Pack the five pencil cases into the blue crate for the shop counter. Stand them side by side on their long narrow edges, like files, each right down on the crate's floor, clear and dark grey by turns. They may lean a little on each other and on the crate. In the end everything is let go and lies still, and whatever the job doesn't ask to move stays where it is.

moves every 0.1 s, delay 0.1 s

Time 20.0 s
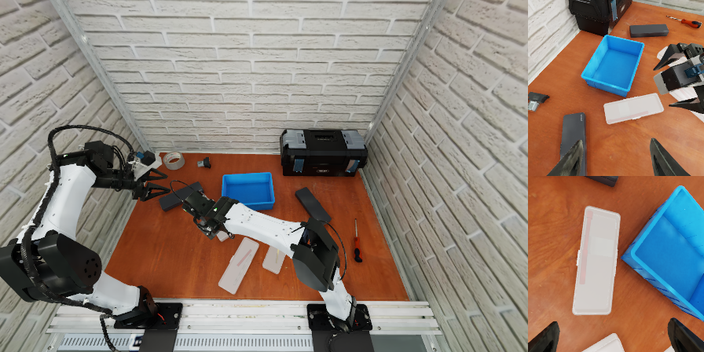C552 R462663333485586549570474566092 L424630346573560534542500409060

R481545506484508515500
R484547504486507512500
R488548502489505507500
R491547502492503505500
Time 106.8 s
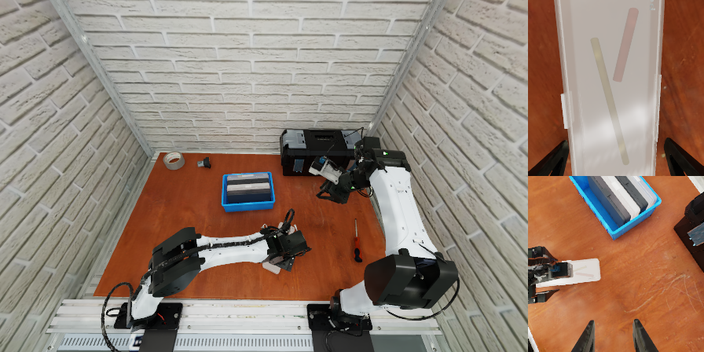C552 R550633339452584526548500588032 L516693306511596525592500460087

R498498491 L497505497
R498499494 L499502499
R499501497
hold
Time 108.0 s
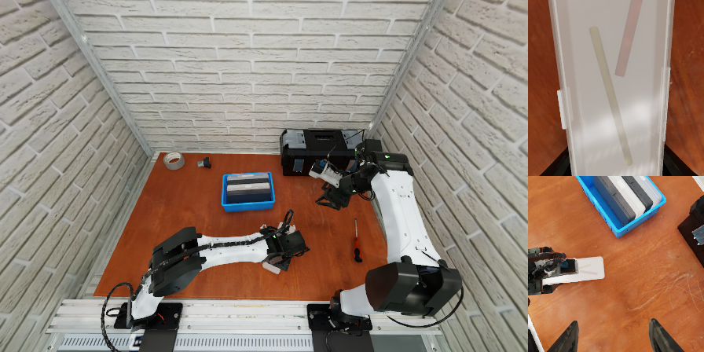C552 R549633336452584526547500588059 L516695306511597523591499459068

hold
R500500502 L498500499
R500500502 L497501499500500501490
R500500502 L491495497499500504490
R500500502 L485490495498500507490
R501500502 L480476495499502510490
L476462496499503513490
L476456496500504513490
L481446501503505510490
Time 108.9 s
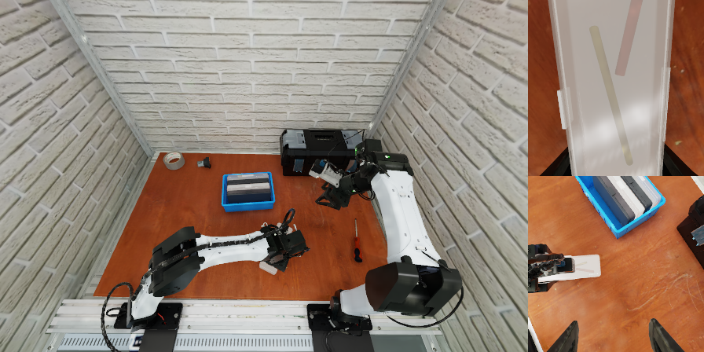C552 R549633336452584526547499588059 L512692304503598520590506457068

L485440506505507508490
L488433510507508508490
L490439510508507505490
L489440512510508506490
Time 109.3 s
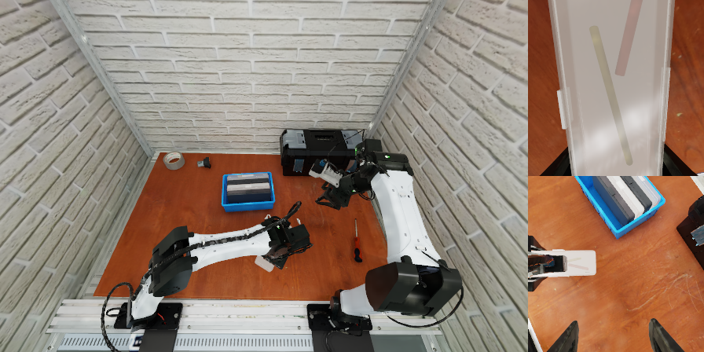C552 R549633336452584526547499588059 L509681305496598521586514452068

L486443514511510508490
L489441515512511508490
L492442519515513508490
L490449521517515511490
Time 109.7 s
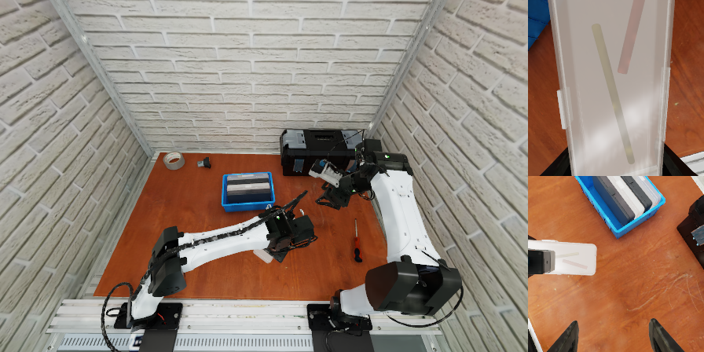C552 R549633336452584526547499588059 L509667309494596529581522445068

L488461523519516513490
L488470524520516515490
L486480523521516516490
R500499501500501500500 L486482522521517516490
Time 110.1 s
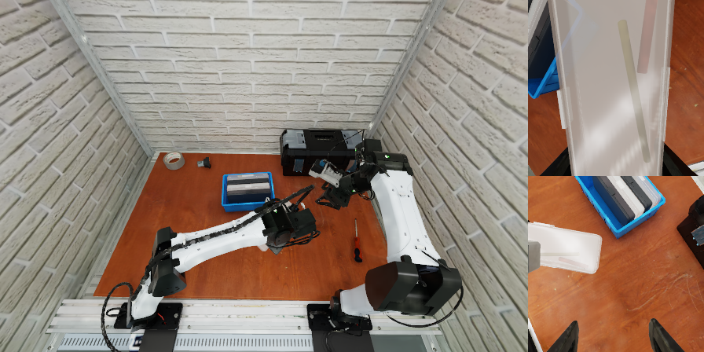C552 R549633336452584526547499588059 L506657315489590543570538439068

R496499501 L485483520522517515490
R492499502500500500500 L489474520524518511490
R482499502500498500500 L492464521527518506490
R474499502500496500500 L495459522528518504490
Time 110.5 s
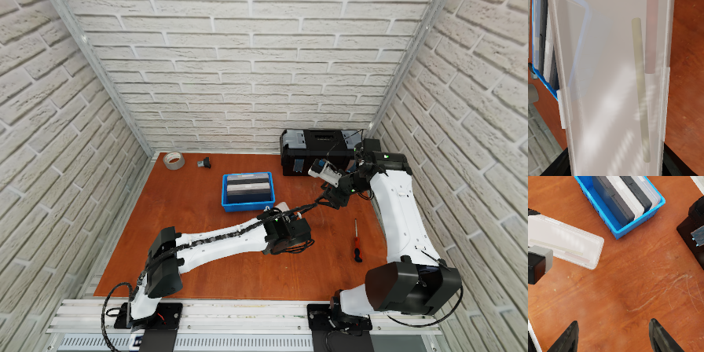C552 R548633337452584526547499588059 L500662320479580556547559434068

R465499502500494501500 L497458523529518503490
R460500502500493501500 L499460523529518503490
R471500502500496500500 L504463518524513500490
R471499503500495500500 L505461518525512498490
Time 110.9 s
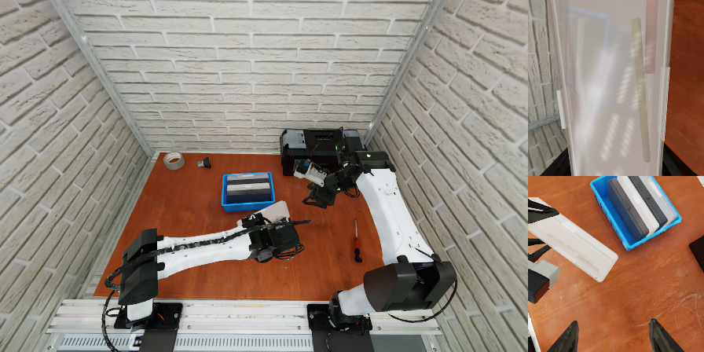C552 R536633336449583521538500593059 L495660324484566573528574439068

R468499503500495500500 L506459519526513497490
R475499503500496500500 L503461514522510496490
R469500501500494500500 L503456516524510495490
R467499501500494500500 L504451518527511493490
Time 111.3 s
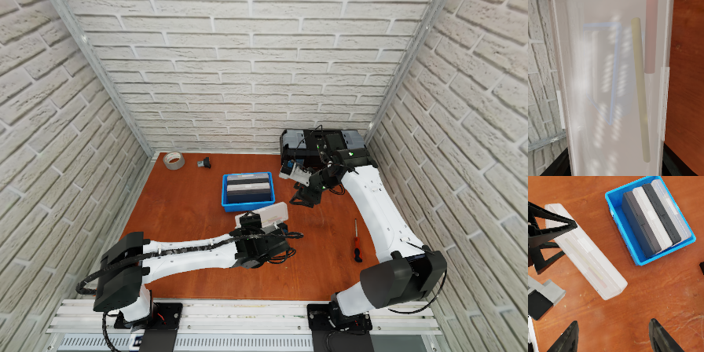C552 R526633336448584517530500595059 L494659327493555583514583447068

R474499502500496500500 L502456514523508493490
R470500500500495500500 L500452515524508491490
R470500501500495500500 L500448516526509489490
R464499502500493500500 L492450514528511490490
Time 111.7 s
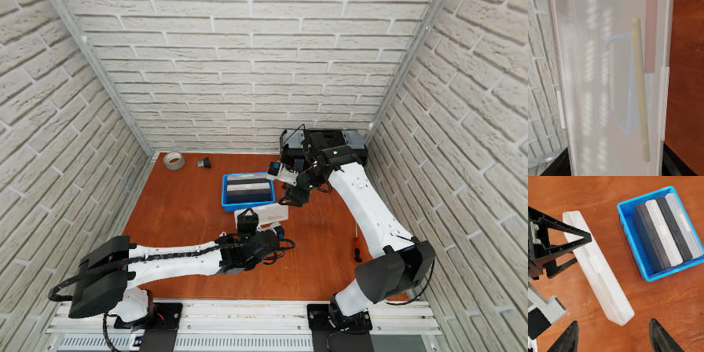C552 R517633336447584512523500597059 L492657329503541591504591459068

R460500500500491500500 L491447514529512489490
R460501500500492500500 L493447513530513488490
R461501500500492500500 L494449511529515487490
R462502502501493501500 L493455509526514489490
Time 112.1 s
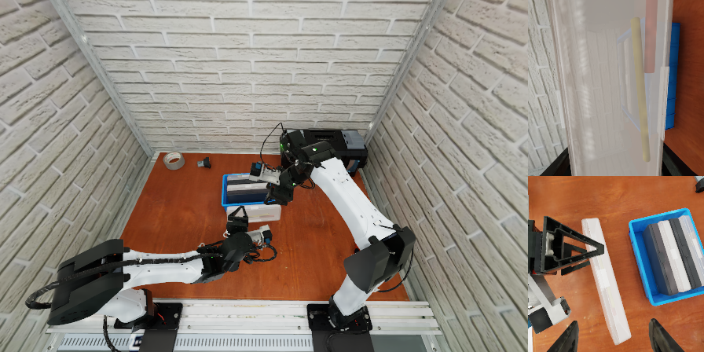C552 R504633336445584506511500599059 L485658333514524596495597476068

R466503503501494501500 L494459508522512490490
R474504503501495501500 L498462506518510490490
R479505503501497501500 L500466505514508491490
R483507503501497501500 L500472504510506492490
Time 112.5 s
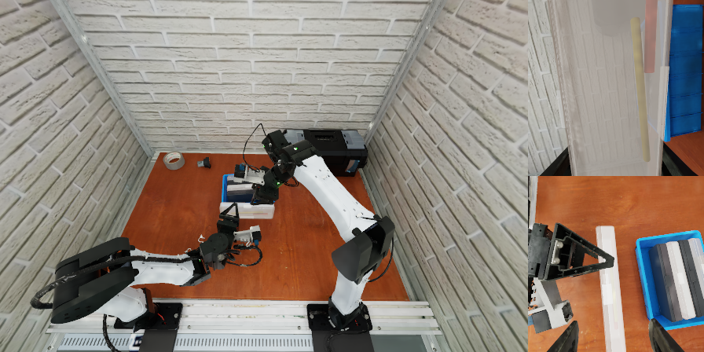C552 R493634336444583502503499600059 L479655335522511597492599490068

R485507502 L500476504508505493490
R490508502 L501473502507504492490
R493507501 L503469501507503491490
R497508500500500500500 L504466500507502490490
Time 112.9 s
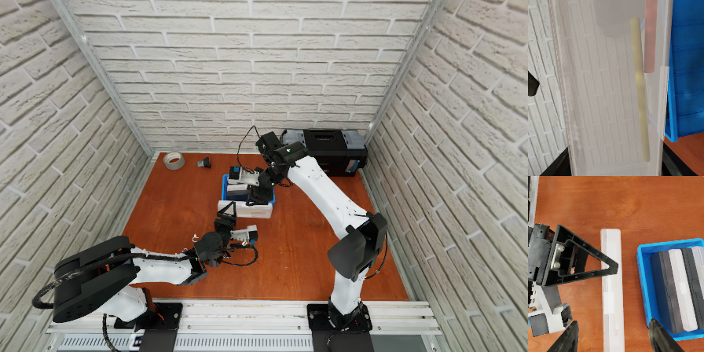C552 R489636336444583502501499600059 L477655337525510596489599493068

R498510498 L503463500507502489490
R499510497 L503461500507501488490
R500509496498500499500 L503461500507501487490
R500507496 L504465501506501488490
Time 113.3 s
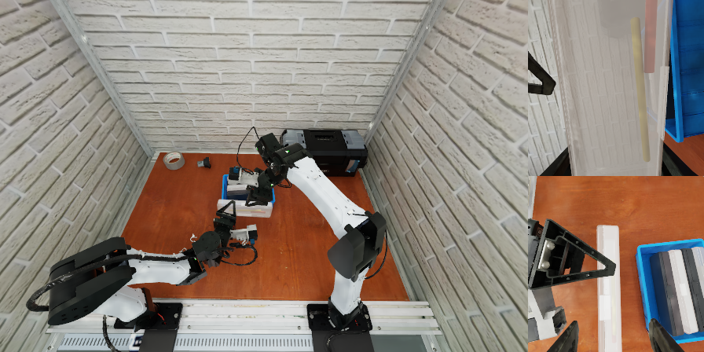C552 R489638337444583501501499600059 L477653336525508596490599494068

R500505496 L504468501506501489490
R499505496 L504469501506501489490
R499504497 L505468501506501489490
R499504497 L504468501506501489490
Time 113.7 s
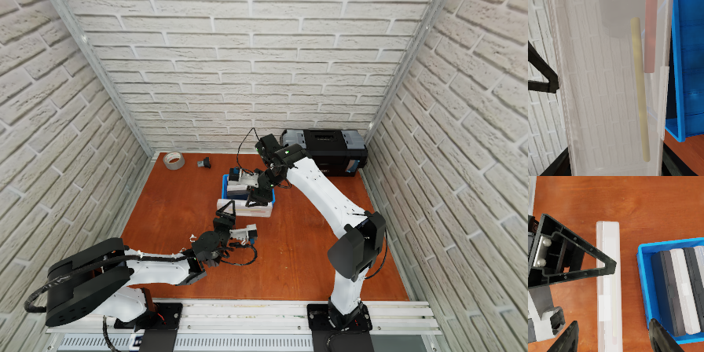C552 R489638337444583501501499600059 L477653336525508596490599495068

R499503497 L504468501506501489490
R500503497 L504471501505501490490
R500501498 L504479501504501492490
L503489500502501494490
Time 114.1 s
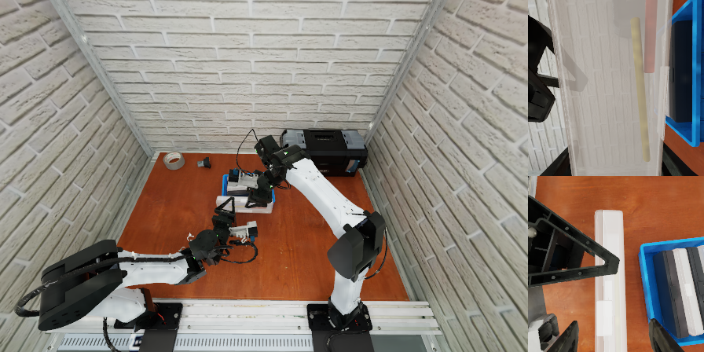C552 R489640336445583500500500600059 L478647337526503597496600498068

R500498499 L501497500501501497490
R500497499 L501500499
R501498499
R501498499 L500502500
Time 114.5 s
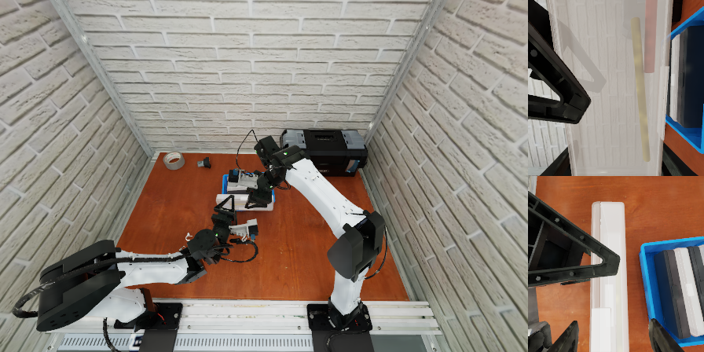C552 R489640336445583500501501600059 L478644337527500596499600500068

R501497500 L500503500
R501497500 L500503500
R501497500 L500503500
R501497500 L500503500
R501497500 L500503500
R500497500 L499503500
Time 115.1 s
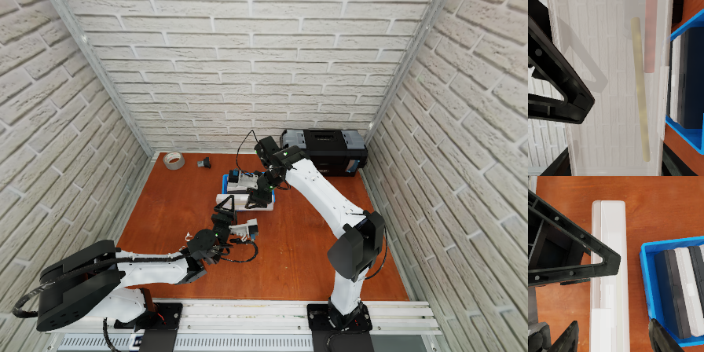C552 R489640336445583500501501600059 L478644337527500596500600500068

L499503500
L500503500
L500503500
L499503500
L500503500
L500503500
L500503500
R500499500500500500460 L499502500
R500499500500500500460
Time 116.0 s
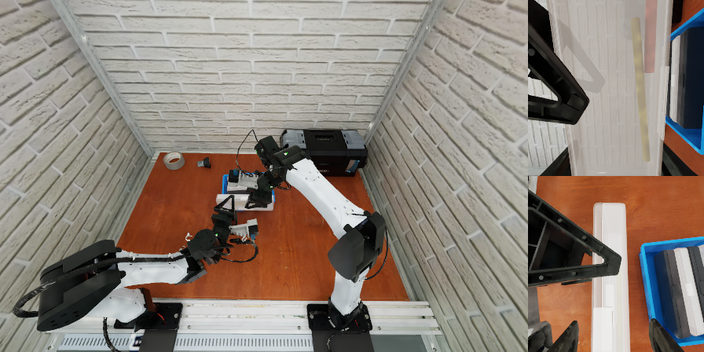C552 R489640336444583500501500600050 L479644337527500596500600500068

R500499500500500500460
R500499502501500500474
R501499502501500500474
R501499502501500500474
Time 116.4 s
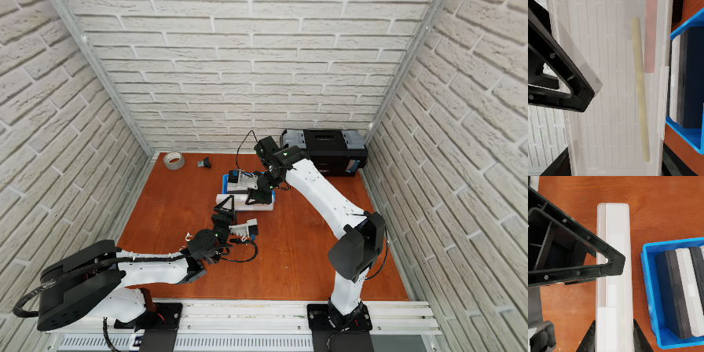C552 R489639335445583500500501600026 L478644337527500596500600500068

R500499502
hold
hold
hold
hold
hold
L500502499
hold
hold
L500502500
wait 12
L499501500500499501520
L499502500500499501520
L497503496499498501518
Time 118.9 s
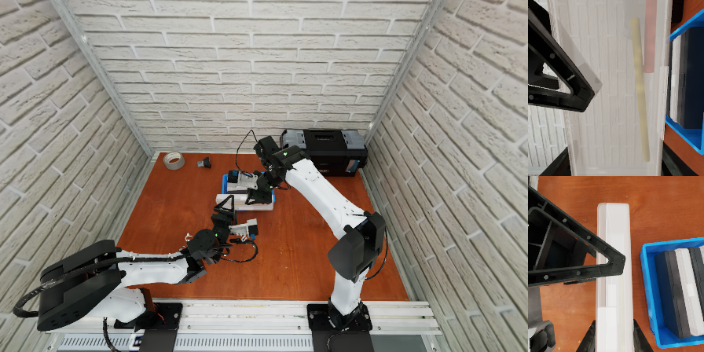C552 R488639335444583500500499600026 L478645337527500596499600500077

R502504498498499499490 L496501492499498499500
R502504505498498499490 L491506485495498499500
R502504512499497499490 L486511478491497498500
R501507527501496500490 L478515477486497496500
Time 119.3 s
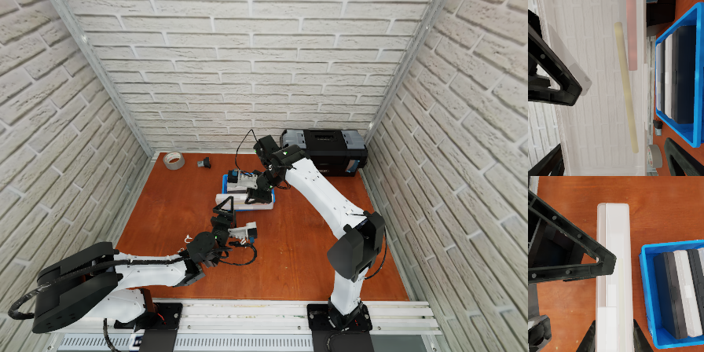C552 R488639336445583500498499600026 L477646334527503596498600498087

R501511536502495501490 L474518479481497494500
R501514523499495500490 L479512487485497494500
R499524518496495499490 L479505494486497491500
R499527517496495499490 L478504500485497489500
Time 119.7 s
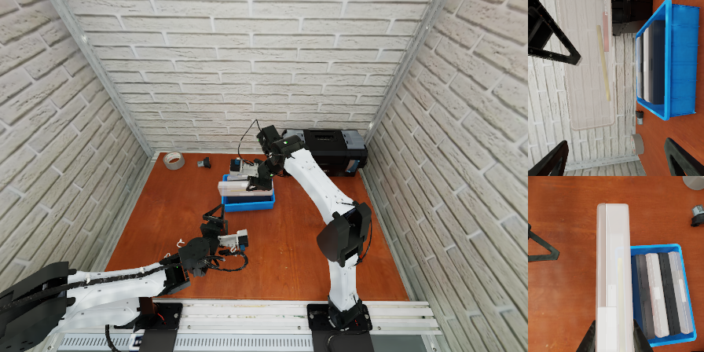C552 R489639349443582506497491600026 L470650328526516595500599483087

R497526523498495500490 L477500501484497487500
R497534522497496500490 L473494504483496484500
R499541521496497500490 L474492506481497482500
R499535513496497500490 L482490505485498484500
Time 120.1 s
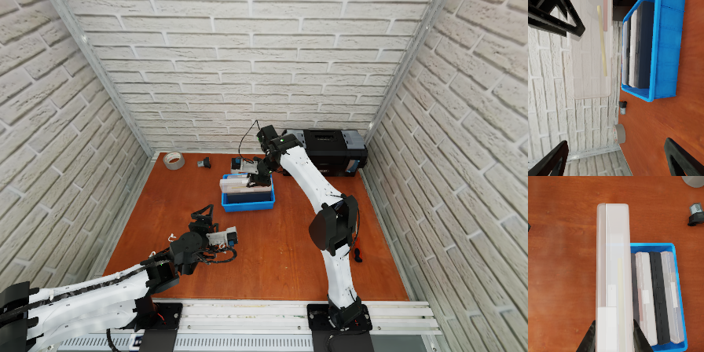C552 R488646358444582505493489599026 L460652328522530593508594468087

R498531506496497500490 L483489505485499484500
R498527500496498500490 L485489504486499484500
R498525496495498500490 L484486506488498485500
R500525493493499500490 L488481506493498485500
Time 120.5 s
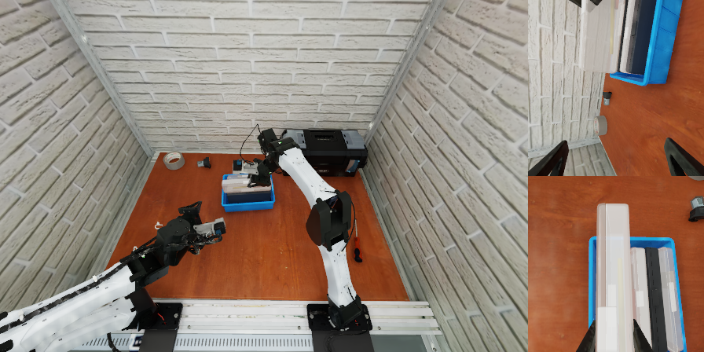C552 R488653362444582505492488599026 L451652331520542588519587454087

R500520492493499500490 L493481505495500487500
R501518491493499499490 L495481505497500488500
R501517490493499499490 L497478506499499489500
R501517489492499499490 L499476506501499490500
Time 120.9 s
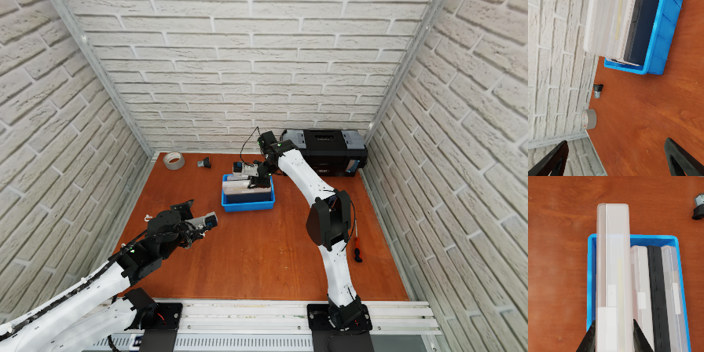C552 R488655363444582505492488599026 L445652332520550585526580447087

R501517489492499499490 L501476506503499491500
R501516489493499499490 L500475507504499491500
R501516489492499499490 L499474508505498492500
R501515489492499499490 L498472509506498492500
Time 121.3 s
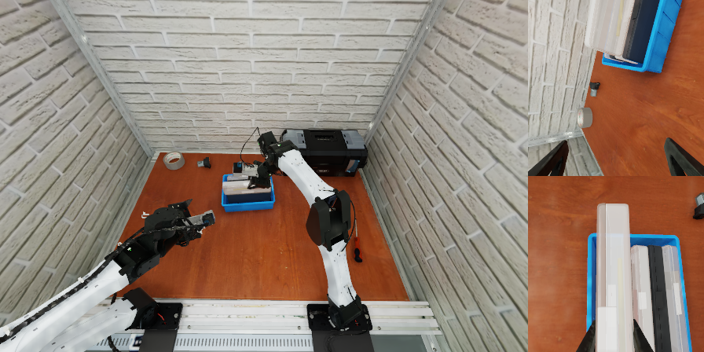C552 R488656362444583505491488599026 L444652332520552583529578444087

R501513490493499499490 L499471508506498492500
R501513490493500499490 L501472507506499492500
R501512492494500499490 L503473506506499492500
R501509495496500499490 L504474506506499493500
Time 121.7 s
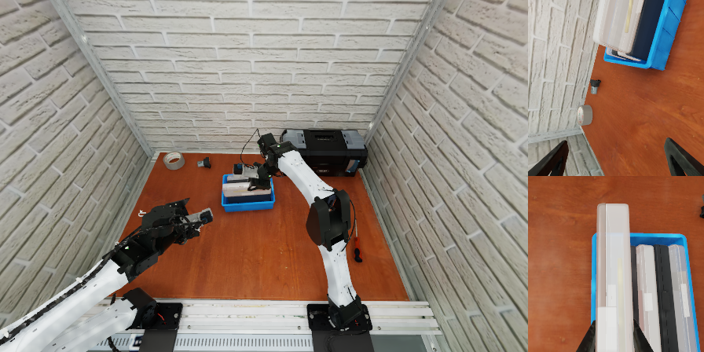C552 R488658361444583502491492599026 L442652333519552583530577444087

R500504498 L504474506506499493500
L504474506507499493500
L504474507507499493500
L504477506506500494500
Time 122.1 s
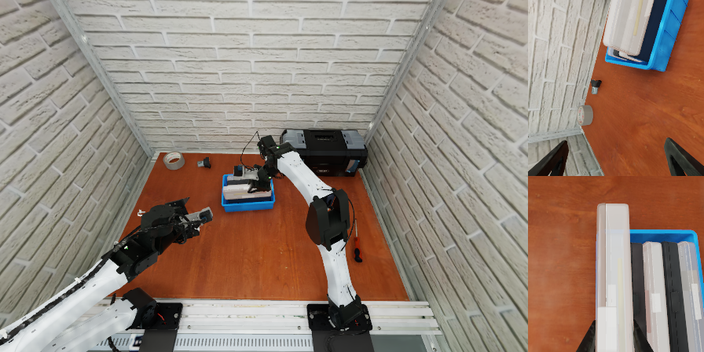C552 R488659360444583500491494599026 L442650333520551584532577445087

L503483505505500495500
L502490503503500497500
L501496501
hold
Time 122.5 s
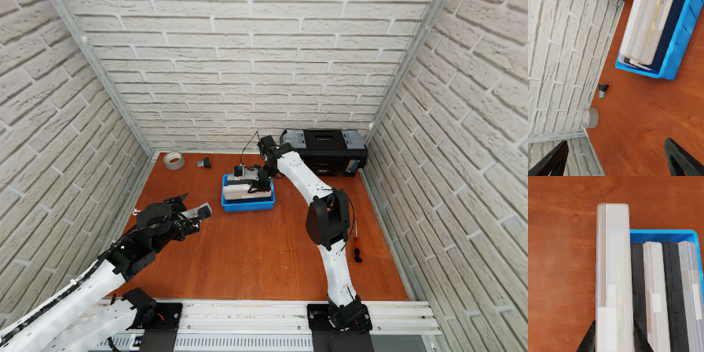C552 R488659360444583499491494599026 L443645335522547586536578448087

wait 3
R500499501
R500500502
R499502503501500501490
R499504504
R499507504502500501490
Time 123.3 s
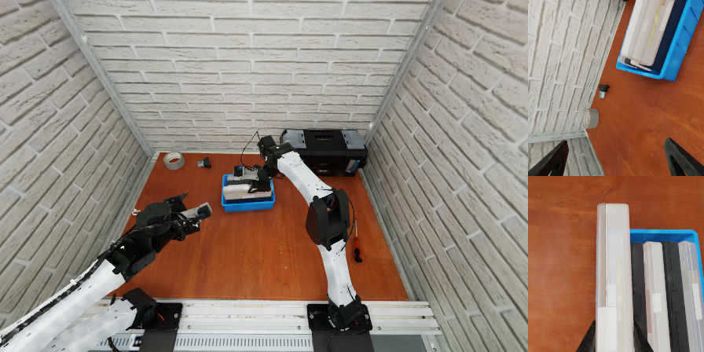C552 R488660360444583499491495599026 L443645335522546586536578449087

R499507505
R498505505
R498502506503500502490
R498503506503500502490
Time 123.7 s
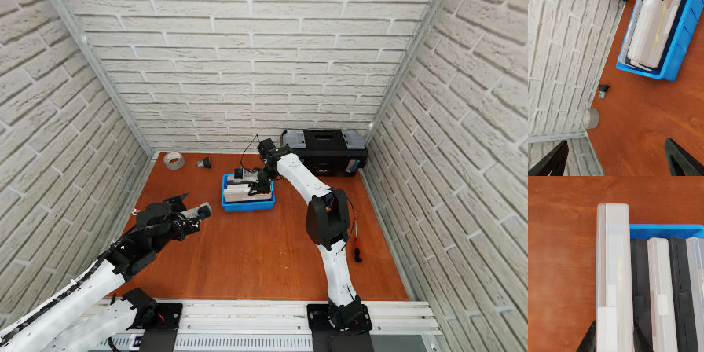C552 R488663360445583499491495599026 L443645335522546586536578449087

R499504504503500501490
R499503504503500501490
R499502505503500501490
R499500505504500502490
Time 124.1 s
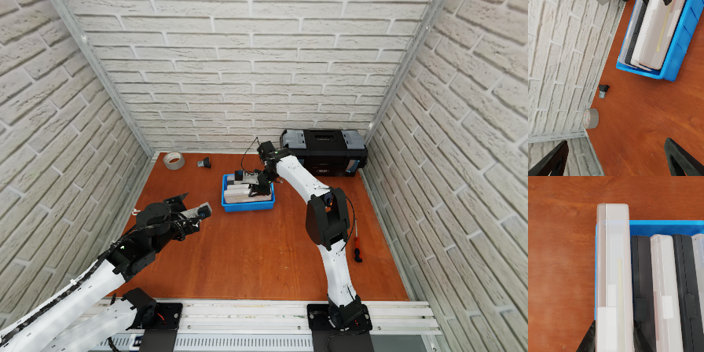C552 R488666360445583498491496599026 L443645335522546586536578449087

R499501505504500502490
R499502505503500501490
R498498506504500502490
R498498506504500502490
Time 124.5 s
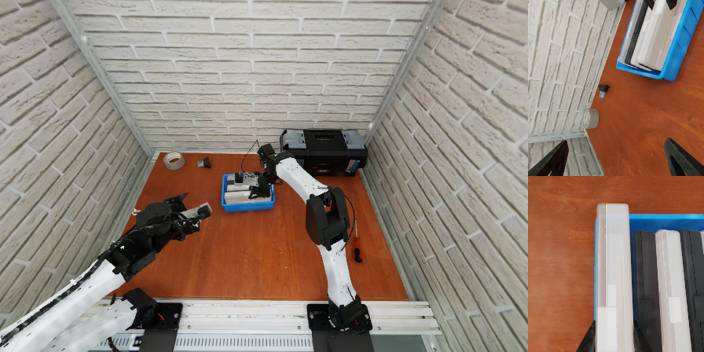C552 R489669360445583498490496599026 L443645335522546586536578449087

R499501505503500502490
R499501504503500501490
R499501505503500501490
R499501505503500501490
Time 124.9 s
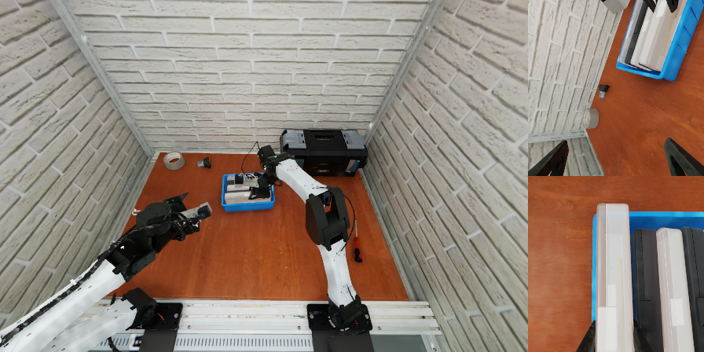C552 R488671360445583498491496599026 L443645335522546586536578449087

R499502505503500501490
R499504504503500501490
R499505504503500501490
R499504505503500501490
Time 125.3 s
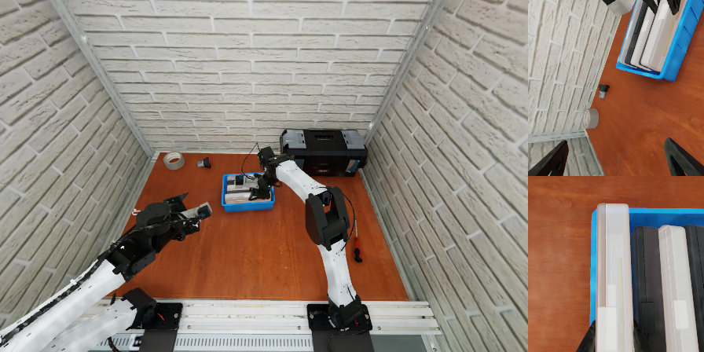C552 R488673360445583498491496599026 L443645335522546586536578449087

R499502506503500501490
R499503506503500501490
R499505505
R500507505
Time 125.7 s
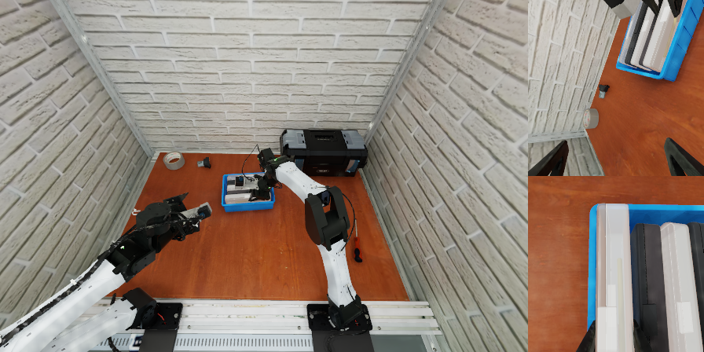C552 R488675360444583499491495599026 L443645335522546586536578449087

R500507506
R500507507
R500510507
R500512507
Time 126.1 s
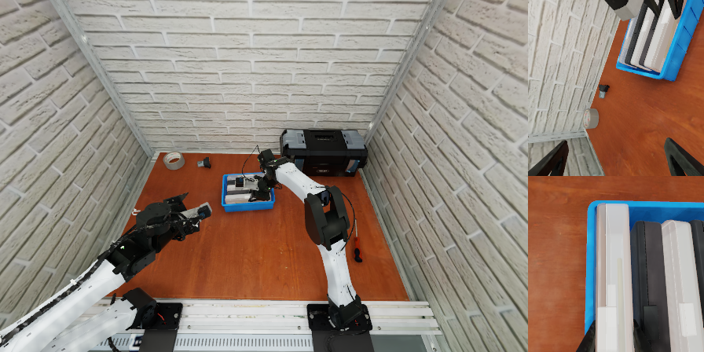C552 R488676360444583500491494599026 L443645335522546586536578449087

R500510506
R500508506500500500490
R500506506
R500505506
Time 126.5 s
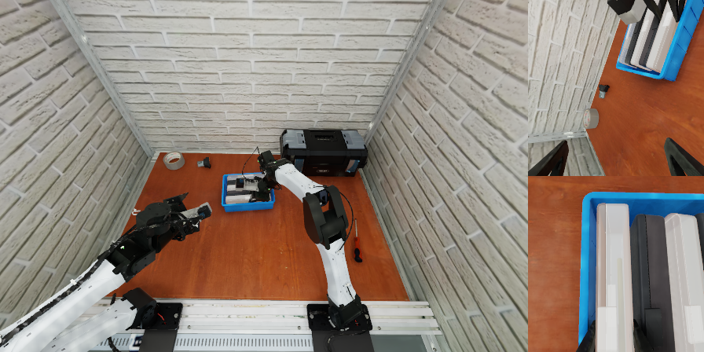C552 R488679361445583499491495599026 L443645335522546586536578449087

R500501506
R500498506
R499498506
R499498506
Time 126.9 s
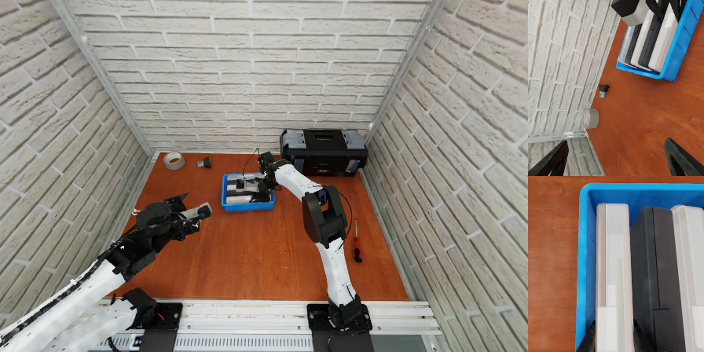C552 R489680361445583498491496600026 L443645335522546586536578449087

R499498506
R499498506
R498497505
R498497504
R498497503
R499498502
